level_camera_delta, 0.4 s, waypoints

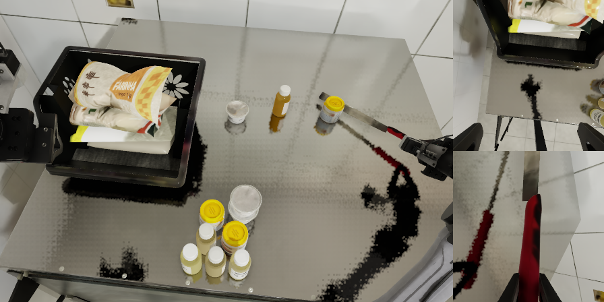R 546 645 494, -9 52 85, 32 -79 52, 19. L -285 394 280, -2 90 44, 100 1 2, 92. Camera 702, 4 81 58, 100 -5 0

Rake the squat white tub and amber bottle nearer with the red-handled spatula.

R509483501499507500481 L500500500
